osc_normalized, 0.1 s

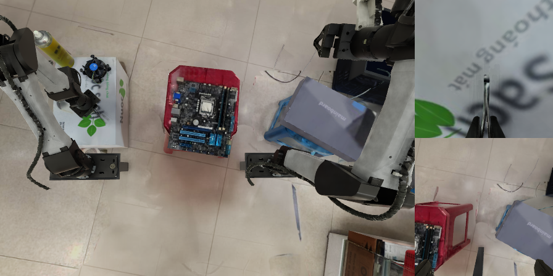R 275 -355 309, 46 2 -89, -1 -100 -3, 93. L 244 384 -223, -1 -1 -100, 74 -68 0, 11. Camera -5 -12 808, 12 -8 -99, -1 -100 8

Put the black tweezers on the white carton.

[0.000, 0.000, 0.000, 0.000, 0.000, 0.000, -1.00, 0.000, 0.000, 0.000, 0.000, 0.000, 0.000, 1.00]
